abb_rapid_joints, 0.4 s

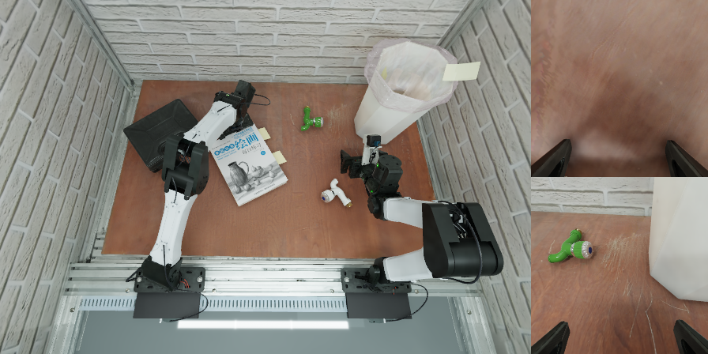R joints 2 92 24 43 -5 -2, 393 -279 84, 90 11 -42, 12 -99 -1, 89. L joints -21 147 126 -56 -18 -48, 529 153 15, 32 20 -93, 48 -88 -2, 85. Camera -12 37 844, 38 -1 -92, 0 -100 2
T_ROB_R: MoveAbsJ [2.3,91.9,24.0,43.1,-4.9,-1.8], vmax, fine, tool0;
T_ROB_R: g_MoveTo 89.2;
T_ROB_L: MoveAbsJ [-21.1,146.6,126.3,-55.9,-17.8,-47.7], vmax, fine, tool0;
T_ROB_L: g_MoveTo 84.9;

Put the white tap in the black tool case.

T_ROB_L: MoveAbsJ [-21.4,145.0,126.0,-56.6,-17.6,-47.5], vmax, fine, tool0;
T_ROB_L: g_MoveTo 84.4;
